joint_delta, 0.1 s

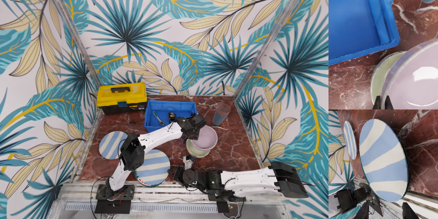R joints 85 63 24 0 17 100, 79 0 95, 35 71 -61, -23 -57 -79, 43. L joints -59 121 111 -54 -10 -39, 291 -120 146, 36 -28 -89, -33 -93 16, 5. Camera -105 49 886, 62 -1 -79, 1 -100 1

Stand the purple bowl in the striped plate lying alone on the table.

R500500500500500500501 L542421444463515546495
